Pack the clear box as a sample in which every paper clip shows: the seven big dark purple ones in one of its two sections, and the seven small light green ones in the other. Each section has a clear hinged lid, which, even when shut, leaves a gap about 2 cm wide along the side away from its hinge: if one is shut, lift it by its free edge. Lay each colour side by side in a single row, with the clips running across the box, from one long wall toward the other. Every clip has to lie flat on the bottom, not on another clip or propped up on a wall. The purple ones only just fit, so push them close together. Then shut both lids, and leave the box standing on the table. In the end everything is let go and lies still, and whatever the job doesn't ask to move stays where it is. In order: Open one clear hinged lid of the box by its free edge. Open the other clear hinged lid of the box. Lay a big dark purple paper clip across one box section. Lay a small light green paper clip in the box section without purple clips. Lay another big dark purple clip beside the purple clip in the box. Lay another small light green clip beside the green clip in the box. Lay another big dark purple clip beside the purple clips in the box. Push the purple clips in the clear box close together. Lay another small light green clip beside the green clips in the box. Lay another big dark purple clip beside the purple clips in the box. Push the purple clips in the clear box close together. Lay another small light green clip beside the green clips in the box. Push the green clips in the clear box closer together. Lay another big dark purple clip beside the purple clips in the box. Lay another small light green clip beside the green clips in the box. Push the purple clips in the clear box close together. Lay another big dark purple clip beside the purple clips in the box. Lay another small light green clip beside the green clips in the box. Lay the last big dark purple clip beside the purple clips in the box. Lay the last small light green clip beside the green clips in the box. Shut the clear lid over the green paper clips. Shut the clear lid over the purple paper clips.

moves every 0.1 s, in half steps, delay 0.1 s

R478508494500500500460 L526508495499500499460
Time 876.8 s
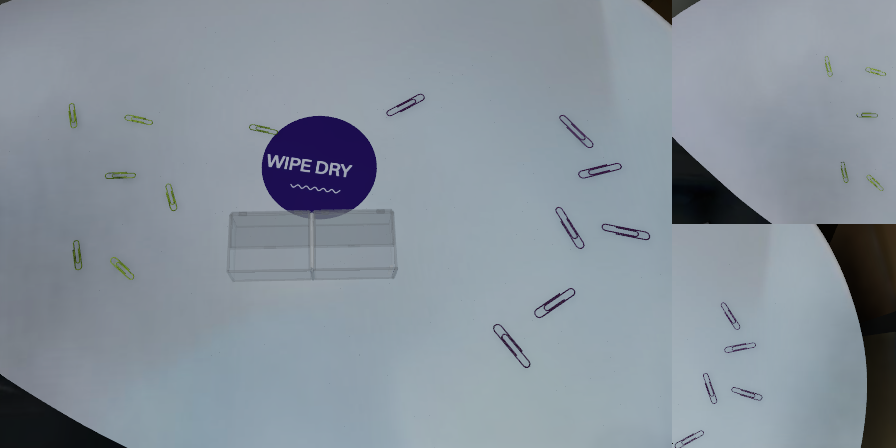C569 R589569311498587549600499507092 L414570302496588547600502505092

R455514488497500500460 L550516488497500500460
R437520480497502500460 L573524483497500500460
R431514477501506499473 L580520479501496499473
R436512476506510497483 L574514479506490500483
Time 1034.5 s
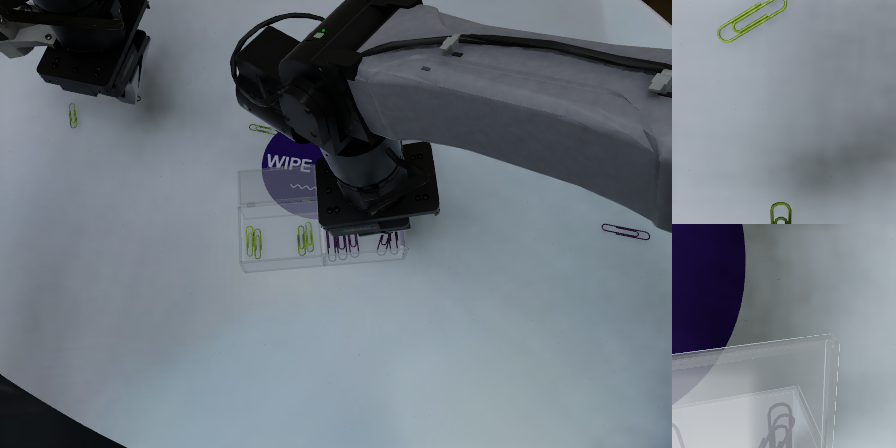C569 R515638304523597502597477507000 L449631336499600498523502597007

R497488500
R499494501
hold
hold
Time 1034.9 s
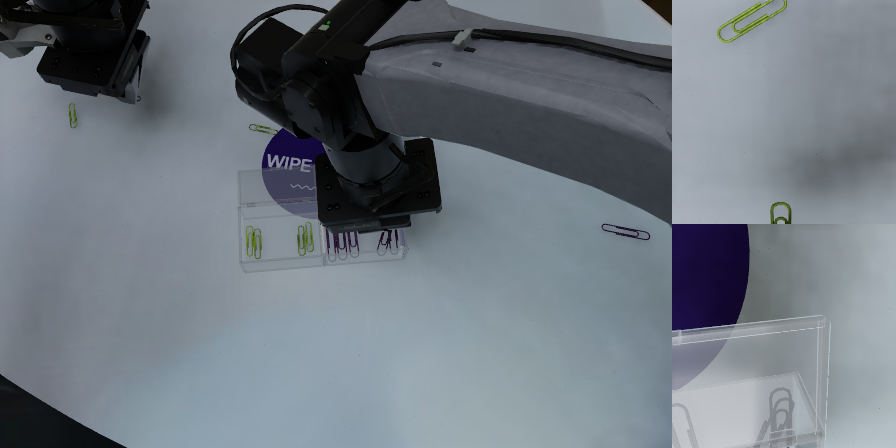C569 R514636304522598503597478507000 L449631336499600498523502597007

hold
R499510501
R499518501
R500518500
R499524501
R500530500
R499530501
R500534500
R500538500
R500538500
R500536500
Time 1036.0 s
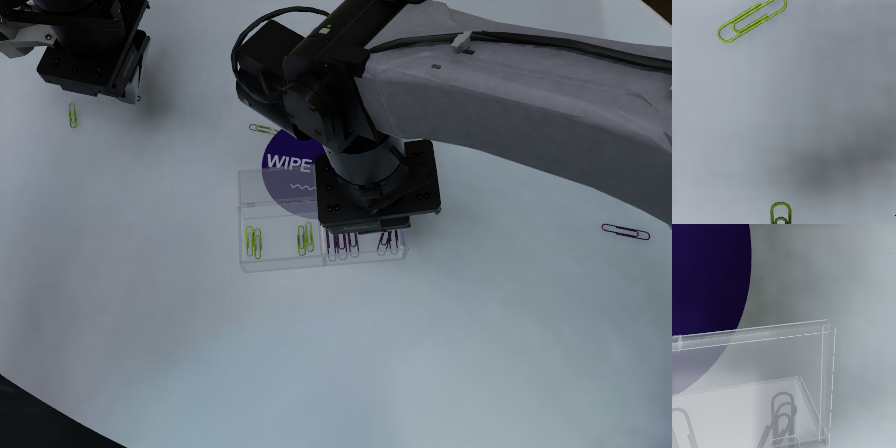C569 R514636304521598503597478507000 L449631336499600498523502597007

R497534500500500500514
R499532499499500499509
R499532499499500499512
R497530497
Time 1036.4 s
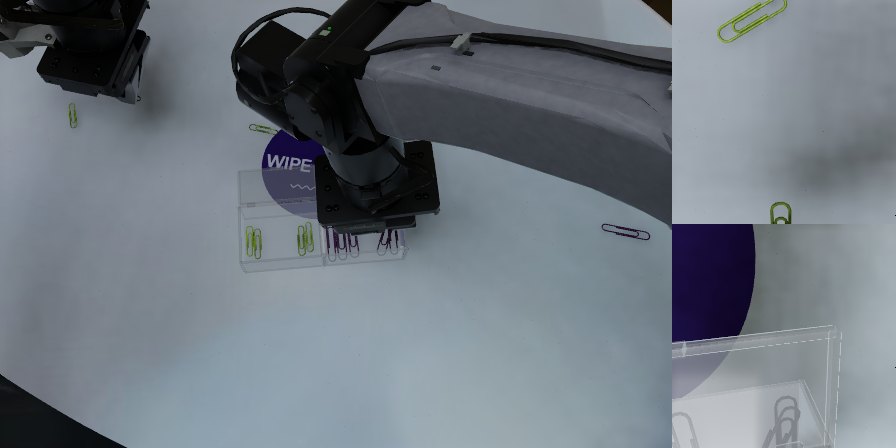C569 R514637304521598504598479507011 L449631336499600498523502597007

R497530497
R497530497
R499530499
R497530497
R499530499
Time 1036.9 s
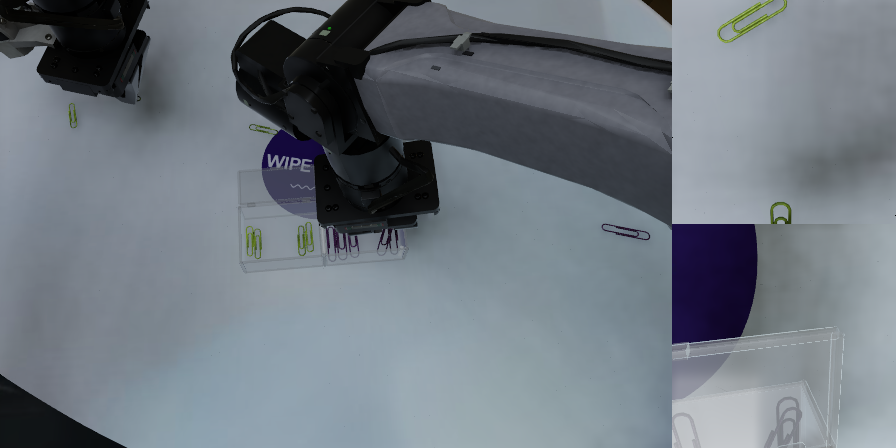C569 R514637304520598504598479507014 L449631336499600498523502597007

R500528497
R502522496
R502514496
R501506499
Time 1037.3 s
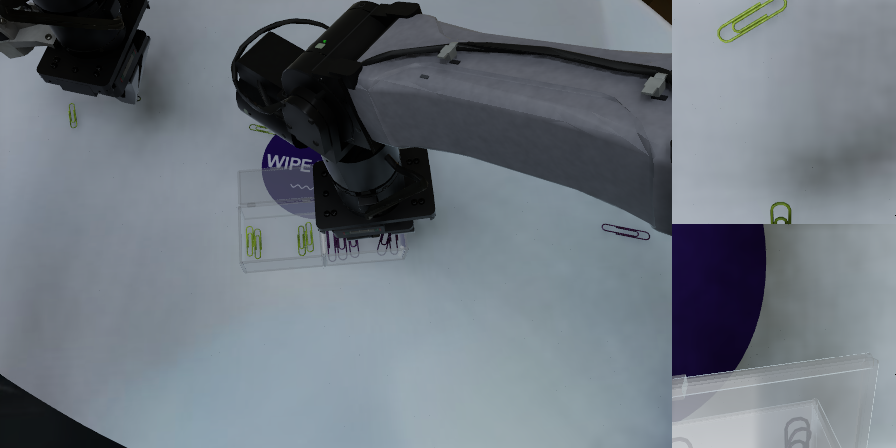C569 R513640304521598503597479507015 L449631336499600498523502597007

R501504499
R501504499
R501504499
R501504499
R501504499
R501504499
R501504499
R501504499
R501504499
R500490497
R497476497
R497460494494500500495
R495442491487500501495
R495440486476502506500
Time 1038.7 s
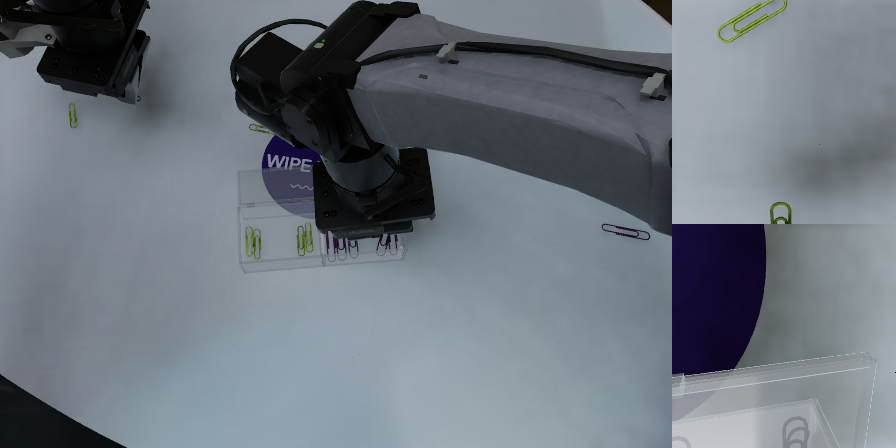C569 R513639304521598502597479507011 L449631336499600498523502597007

R499446479467504509500
R511462473463504510508
R518474475463504510508
R517480483473502506500
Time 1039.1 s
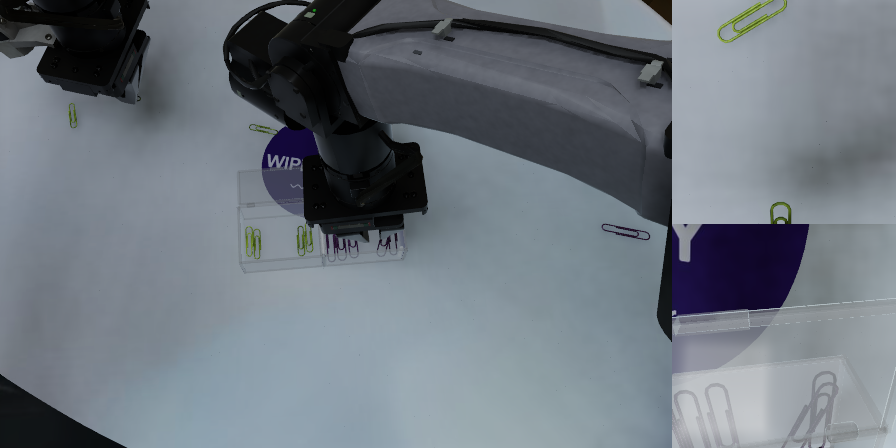C569 R511637301516598489598484508015 L449631336499600498523502597007

R513482490484500504500
R510480493491498503500
R511484495494498503500
R513488496
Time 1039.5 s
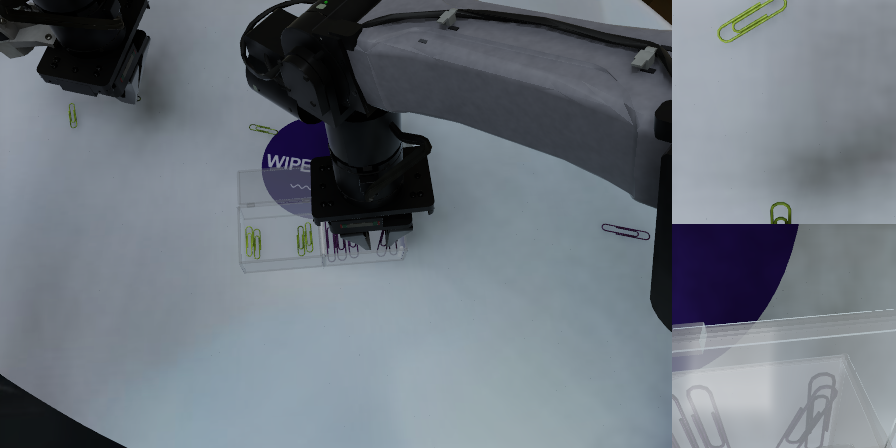C569 R511638299514597482599487508017 L449631336499600498523502597007

R511490497
R506484506
R503480509
R503480509
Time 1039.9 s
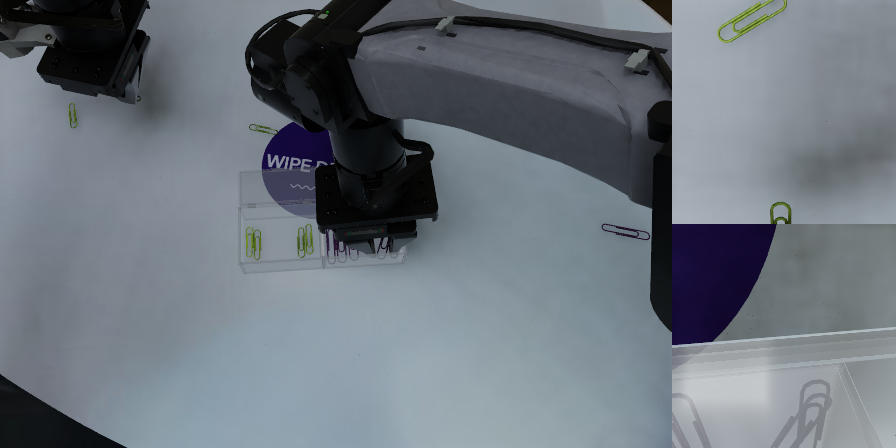C569 R513639298516597480599486508017 L449631336499600498523502597007

R503480509
R503480509
R503480509
R503480509
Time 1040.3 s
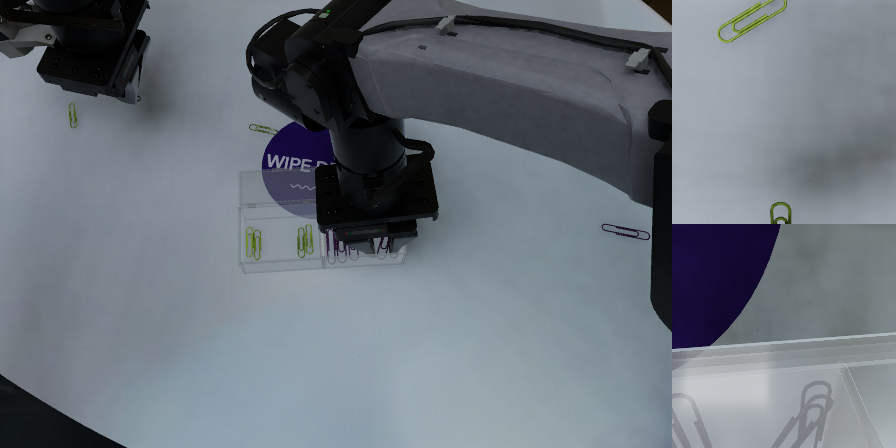C569 R513639298515597480599486509017 L449631336499600498523502597007

R501480507
R498480504
R499482501
R499482501
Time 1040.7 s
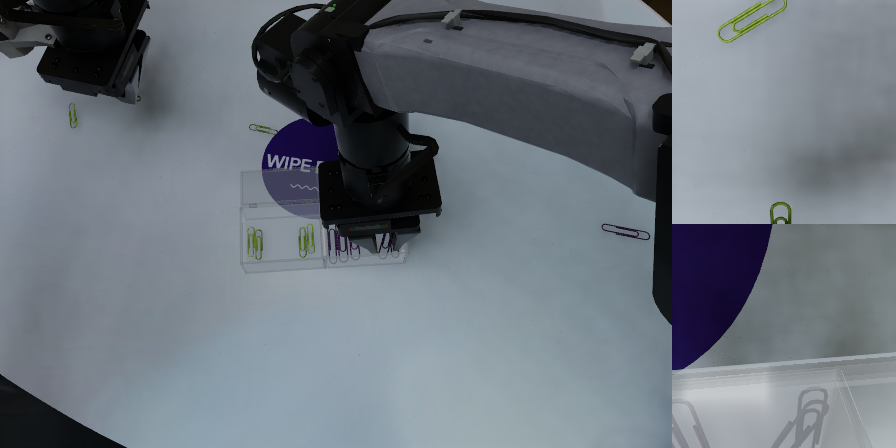C569 R513639299515597480599487509017 L449631336499600498523502597007

R500484500
R499484501
R500488500
R500496500
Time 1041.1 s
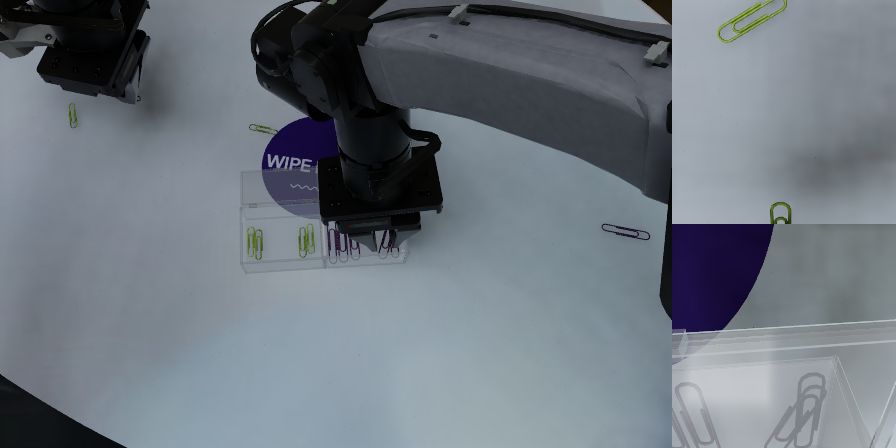C569 R513637299514597481599488509017 L449631336499600498523502597007

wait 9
R504504496
R507506493
R507508493
R507510493
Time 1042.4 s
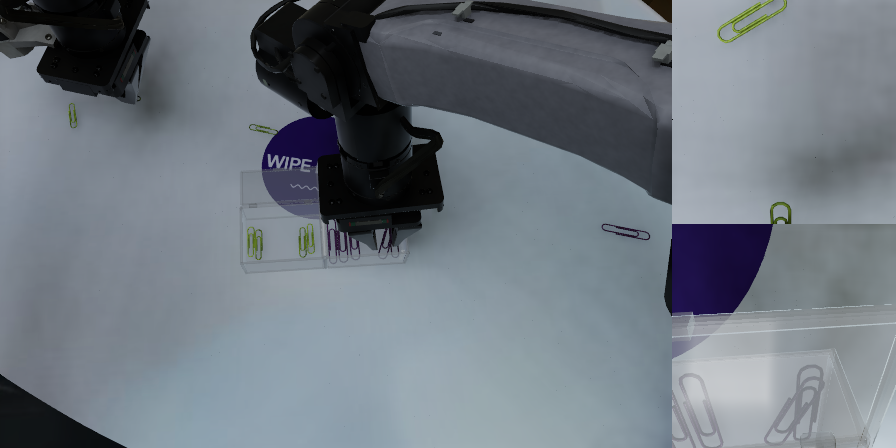C569 R513637299514597480599488509017 L449631336499600498523502597007

R503512497
R501514499
R499516501
R497518503
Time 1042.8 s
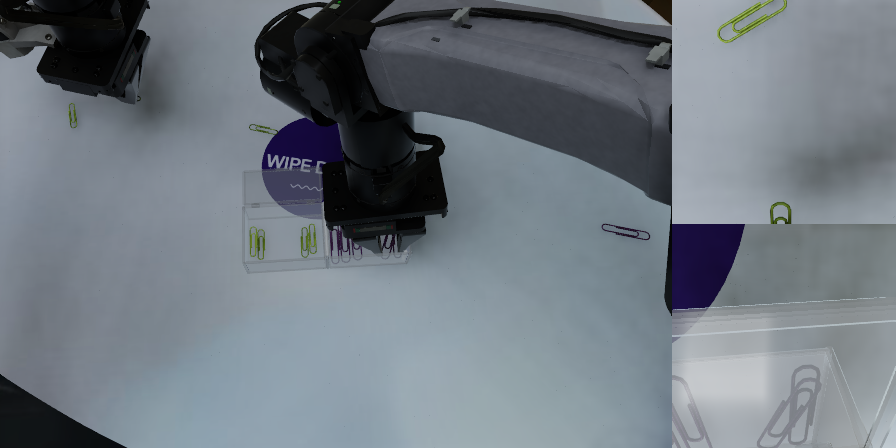C569 R514638298515597479599486509017 L449631336499600498523502597007

R496518504
R496520504
R496518504
R494516506
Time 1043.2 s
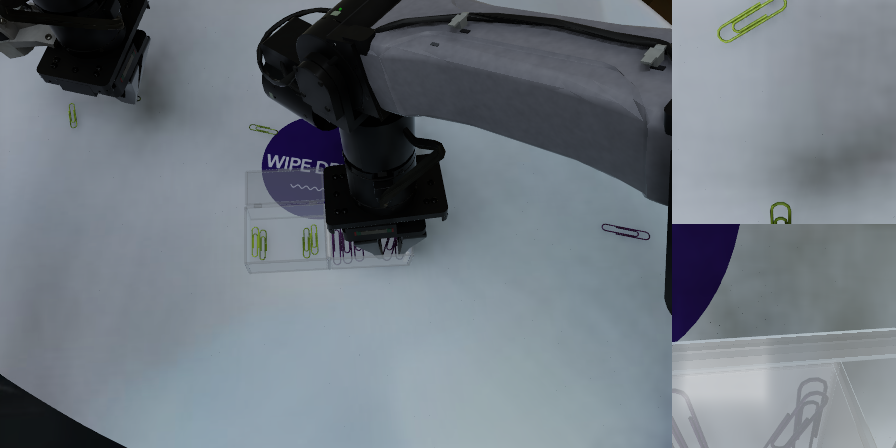C569 R514639297515597479599486509017 L449631336499600498523502597007

R496514504
R496512504
R496512504
R496512504
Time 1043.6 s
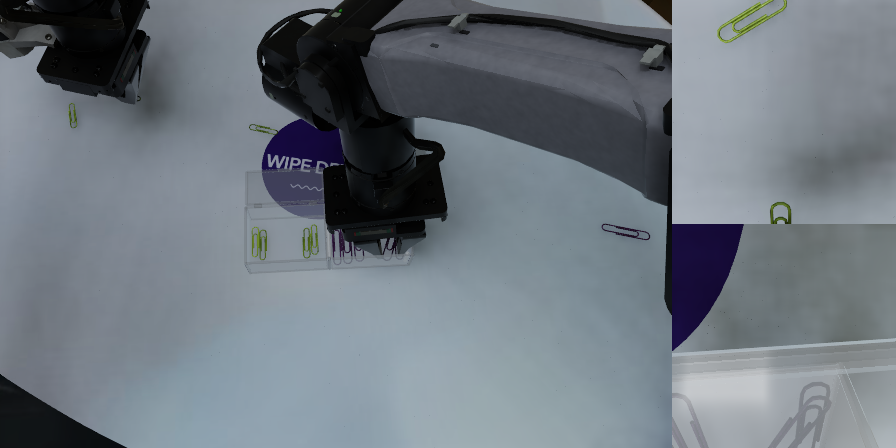C569 R514639298515597479599487509017 L449631336499600498523502597007

R496510504
R497508503
R497508503
R497508503
